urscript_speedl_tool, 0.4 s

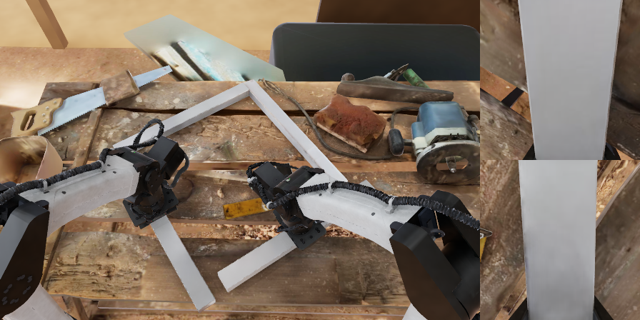R 143 745 285, 25 96 13, 53 -2 -85, 40. L -200 747 326, -11 99 10, 84 4 55, 40. Camera 784, 0 84 54, 100 0 0

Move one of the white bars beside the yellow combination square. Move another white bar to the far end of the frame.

speedl(in_tool([-0.015, -0.001, 0.007, -0.04, 0.00, -0.03]), a=5) # right
rq_move(255) # right
speedl(in_tool([0.010, -0.009, 0.012, 0.04, -0.02, -0.01]), a=5) # left
rq_move(255) # left
